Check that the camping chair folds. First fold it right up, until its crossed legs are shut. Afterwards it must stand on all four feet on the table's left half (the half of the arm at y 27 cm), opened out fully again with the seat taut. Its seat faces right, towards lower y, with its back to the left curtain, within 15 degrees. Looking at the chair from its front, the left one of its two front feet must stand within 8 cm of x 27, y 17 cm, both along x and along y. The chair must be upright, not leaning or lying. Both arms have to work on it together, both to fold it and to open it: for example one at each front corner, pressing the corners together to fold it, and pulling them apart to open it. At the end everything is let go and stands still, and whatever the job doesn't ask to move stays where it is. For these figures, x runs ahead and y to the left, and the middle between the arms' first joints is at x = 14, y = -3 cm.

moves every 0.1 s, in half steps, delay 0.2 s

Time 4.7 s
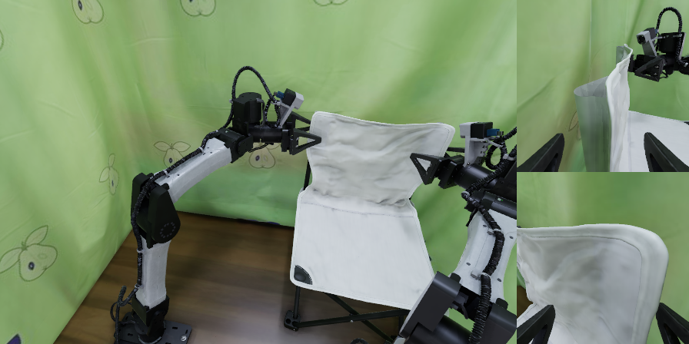C537 R603592394459501591591506541094 L539590411600498494494498400071

R475474509507486493500 L500508504496496502488
R480474504507490493500 L501510506496496502488
R486476502507492493500 L501510506496496502488
R486480502505492495500 L501510506496496502488
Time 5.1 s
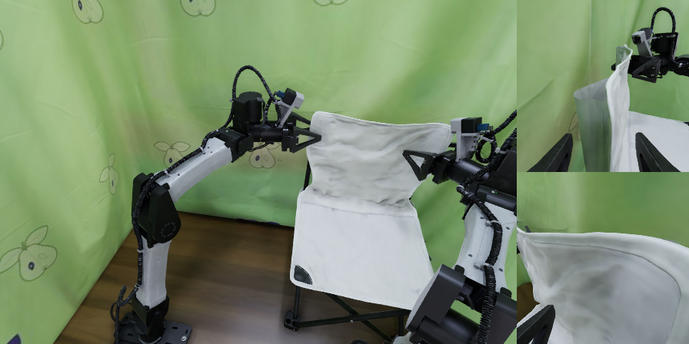C537 R600591396454500589589505546094 L539590411600498494494498400052

R488480501505492495500 L500510504496498502488
R488482501505494495500 L500510504496498502488
R490484501503496496500 L500508502496500502488
R492490499 L500508502496500502488
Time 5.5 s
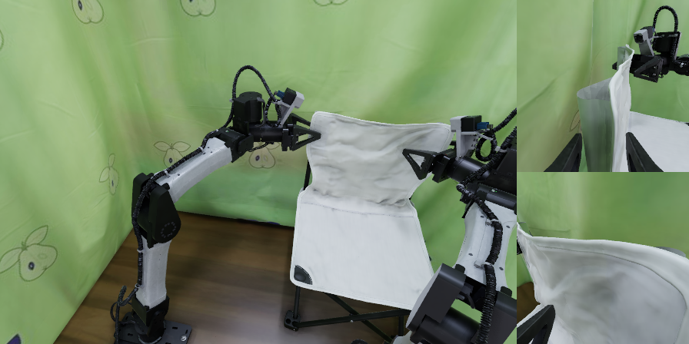C537 R599590396452499588588504548094 L539590411600499495495498400033

R496496500 L500508502498500502488
R500504500 L500506502498498502488
R502506502 L500508502498498502494
R502506502 L500508502498498502494
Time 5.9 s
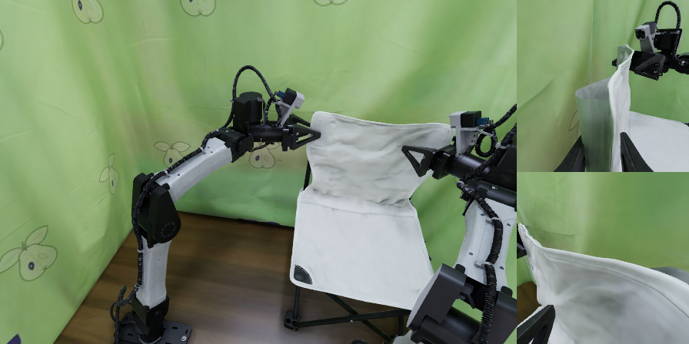C537 R598588396451499587587502549094 L540590411600499495495497400030

R502506502 L500508502498498502494
R500506500 L500506502498500502504
R500504500 L500506502
L500506502
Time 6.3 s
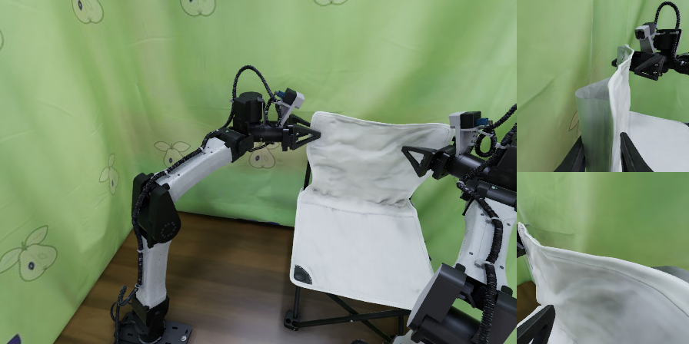C537 R598588396451499587587501549094 L540590411600499495495497400030

L500506502
L500506502
L500506502
L500506502
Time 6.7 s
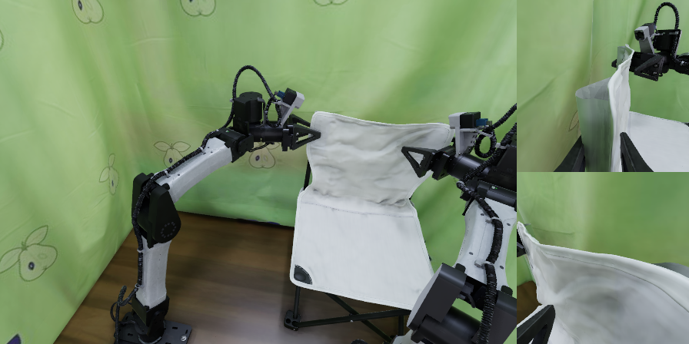C537 R598589396451499587587503549094 L540590411600499495495497400030

L500506502
R496498497502496500494 L500506500
R493500495502494500494 L500504500
R480498488502484500488 L499504494
R470498486502476500488 L501504490
R451498480500464500488 L500504482
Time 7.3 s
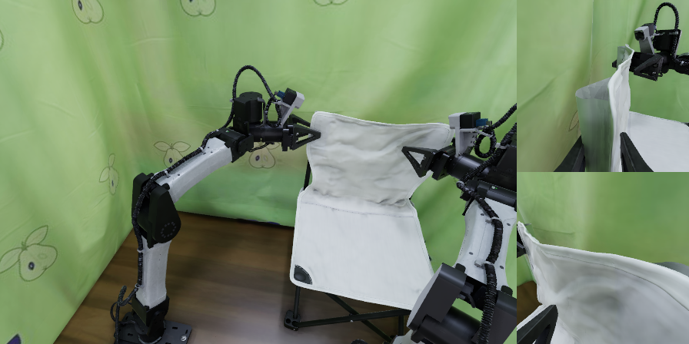C537 R599589396451499587587502549086 L540590411600499495495497400030

R432498472500452502488 L499504474500502502500
R414498468498442502488 L502504468
R397496464498436502488 L505504461500506502500
R389496463498432502488 L507504459500508500500
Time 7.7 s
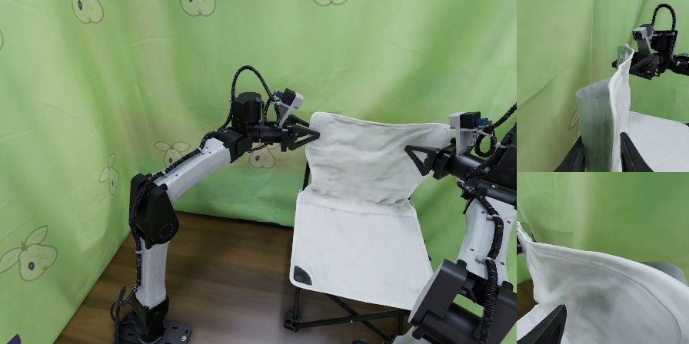C537 R599589397448499586586501552070 L538590410600499496496497400030

R381496462498432502488 L511504454500508500500
R384496462498436502488 L515506456500510500500
R395496463496440502488 L519506459500510500500
R411494463496448502488 L522506463500510500500
